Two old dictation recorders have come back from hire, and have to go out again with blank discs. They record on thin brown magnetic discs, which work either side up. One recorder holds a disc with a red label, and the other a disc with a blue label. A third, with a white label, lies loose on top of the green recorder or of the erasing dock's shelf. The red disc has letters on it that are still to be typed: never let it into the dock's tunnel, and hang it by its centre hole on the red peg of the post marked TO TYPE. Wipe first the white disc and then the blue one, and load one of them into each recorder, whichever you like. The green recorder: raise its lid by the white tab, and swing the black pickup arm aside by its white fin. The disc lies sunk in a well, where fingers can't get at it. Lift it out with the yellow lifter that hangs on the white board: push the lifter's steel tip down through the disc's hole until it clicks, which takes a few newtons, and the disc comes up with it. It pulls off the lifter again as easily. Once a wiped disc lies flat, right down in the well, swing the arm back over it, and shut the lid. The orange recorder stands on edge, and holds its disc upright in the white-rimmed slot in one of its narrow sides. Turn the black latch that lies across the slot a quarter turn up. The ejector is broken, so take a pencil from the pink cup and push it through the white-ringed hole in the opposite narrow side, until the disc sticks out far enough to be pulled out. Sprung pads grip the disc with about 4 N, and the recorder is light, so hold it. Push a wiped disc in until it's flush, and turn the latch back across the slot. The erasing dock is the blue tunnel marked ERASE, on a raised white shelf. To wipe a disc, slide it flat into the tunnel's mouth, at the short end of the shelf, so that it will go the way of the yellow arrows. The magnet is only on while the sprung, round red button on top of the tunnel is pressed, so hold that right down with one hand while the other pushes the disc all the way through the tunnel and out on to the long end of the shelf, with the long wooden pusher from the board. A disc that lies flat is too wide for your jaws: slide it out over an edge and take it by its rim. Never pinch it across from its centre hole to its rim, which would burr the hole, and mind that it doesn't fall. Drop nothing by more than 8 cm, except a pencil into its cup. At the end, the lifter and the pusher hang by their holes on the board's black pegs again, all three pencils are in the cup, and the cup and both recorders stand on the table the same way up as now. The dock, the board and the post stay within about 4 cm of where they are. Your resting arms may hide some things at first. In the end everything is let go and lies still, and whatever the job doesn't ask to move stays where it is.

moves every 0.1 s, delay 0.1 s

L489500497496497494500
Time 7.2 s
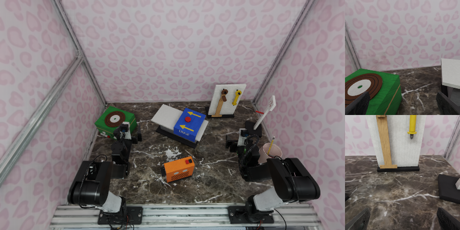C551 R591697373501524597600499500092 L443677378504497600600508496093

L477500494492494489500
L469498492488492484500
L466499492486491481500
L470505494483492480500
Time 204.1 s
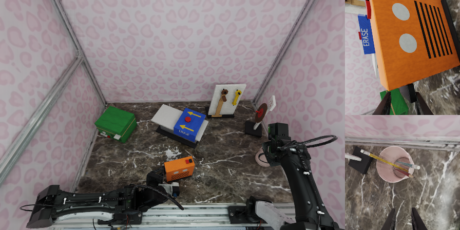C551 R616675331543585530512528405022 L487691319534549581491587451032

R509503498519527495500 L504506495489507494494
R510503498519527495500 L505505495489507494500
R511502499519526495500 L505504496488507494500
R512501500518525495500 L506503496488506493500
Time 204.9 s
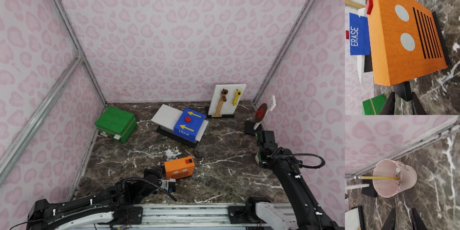C551 R619682331557576530478550416022 L486693319542559569497577436022

R516502505507508495500 L509495496488505491500
R514501504505506495500 L509494496488505490500
R511498503503504496500 L510492496488504489500
R509497501502504496500 L510493495488504489500
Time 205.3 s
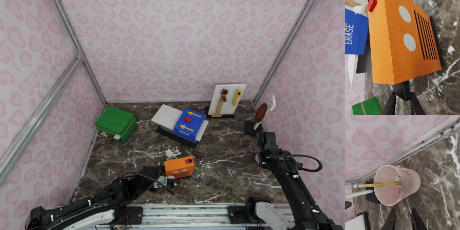C551 R622684332559574531473554420022 L486693320545564563501570428021

R507497500501503496500 L511492495487504489500
R506497499501502496500 L510493496487503490500
R506497499501502496500 L510493496486502490500
R506498498500502496500 L510492496486502489500
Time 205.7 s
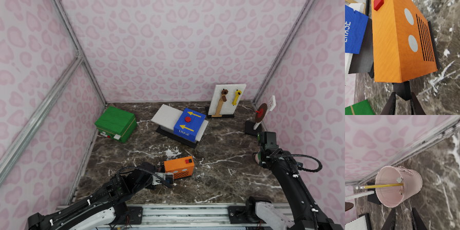C551 R622684333560574532473556422022 L486692320548568555505560420021

R505498498500502497500 L510491496485501489500
R504498498500502497500 L510491496485501489500
R503499499 L510491496483500489494
L509492497482500489494
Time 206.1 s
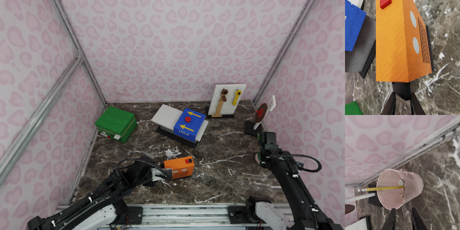C551 R624684332563572531473557422022 L485691321550573547511548413018

L509492497480499489500
L509493496478498490500
L509495495477497491500
L509496495477497492500
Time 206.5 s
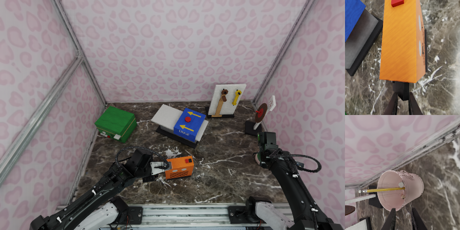C551 R624683332563571530473557422022 L485690323550579536518531407016

L508497495478496493494
L507499494478496495494
L505501493478495496495
L504503493478493497505
